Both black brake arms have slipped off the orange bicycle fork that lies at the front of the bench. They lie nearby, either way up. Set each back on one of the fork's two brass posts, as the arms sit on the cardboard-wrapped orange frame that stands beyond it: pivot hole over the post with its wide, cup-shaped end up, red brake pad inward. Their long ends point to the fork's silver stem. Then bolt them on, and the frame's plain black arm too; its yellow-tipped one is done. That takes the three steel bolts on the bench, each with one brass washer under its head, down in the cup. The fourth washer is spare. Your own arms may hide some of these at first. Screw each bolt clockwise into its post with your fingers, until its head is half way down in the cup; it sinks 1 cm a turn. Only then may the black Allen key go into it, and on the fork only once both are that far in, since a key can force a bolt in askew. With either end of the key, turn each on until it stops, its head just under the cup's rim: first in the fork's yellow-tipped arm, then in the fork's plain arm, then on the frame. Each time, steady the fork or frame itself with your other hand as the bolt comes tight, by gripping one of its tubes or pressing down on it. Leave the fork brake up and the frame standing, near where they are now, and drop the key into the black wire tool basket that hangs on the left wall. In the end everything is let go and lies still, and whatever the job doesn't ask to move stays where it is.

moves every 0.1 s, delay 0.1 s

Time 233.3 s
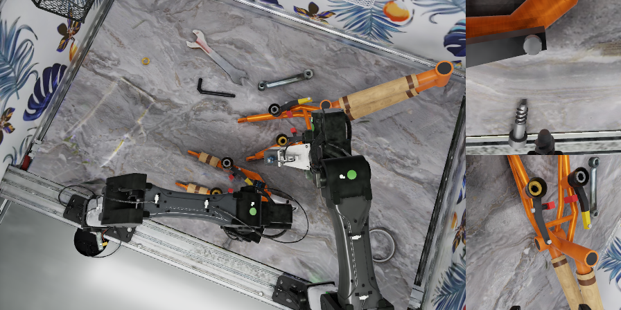C576 R549726310502590544493457590040 L509777267498599486594497465012

R490483480506513511500 L473457511482484492490
R489486480505513511500 L478462508484486493490
R479491477506513511500 L482465507484486492490
R471499475505514512500 L485467505483486493490
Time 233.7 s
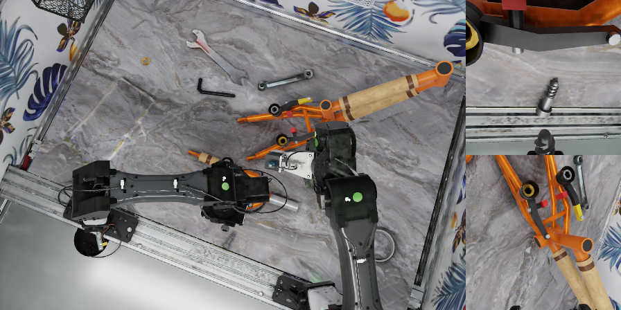C576 R548720304500586550506450586040 L500768273505596474597489480012

R469503475504514511500 L485470506484487493490
R470502478505515510500 L489469507484487492490
R470503481506516509500 L490470506484488492490
R467507480506516509500 L491470506484488492490
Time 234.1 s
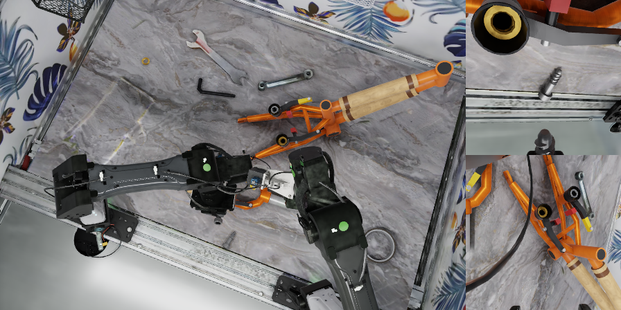C576 R539720295496585553516448584040 L496764276512593464598484492012

R478505488505514507500 L494475502487490493490
R479504489505514507500 L496475502487491493490
R476505488506514507500 L499475503486490492490
R468508482506513507500 L500474507485488491490
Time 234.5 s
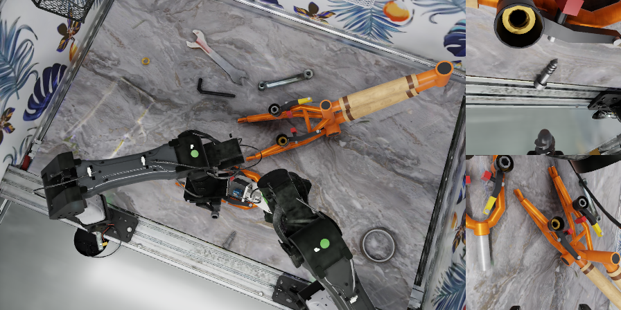C576 R530723289496583556527447580040 L493760279520588457598480503012

R476506487505512507500 L500476504487490492490
R478506489506514507500 L505476504487491491490
R476507487506514506500 L510476505487491489490
R468510482506512506500 L513477508486489488490
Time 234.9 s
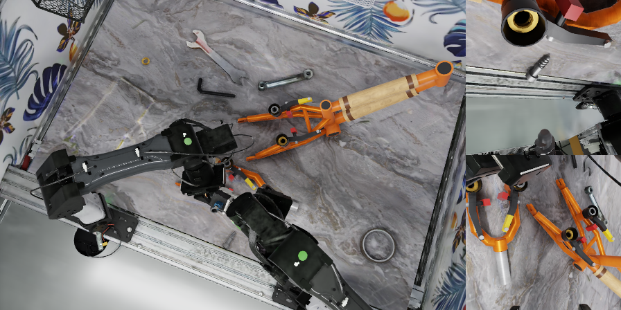C576 R520726282496581559534446577040 L493758282526583450596478515012

R476509489504511505500 L512479506488491490490
R478513491504512504500 L514479506487490489490
R477514490504512504500 L516479507486490489490
R473515487504510503500 L516481510486489489490
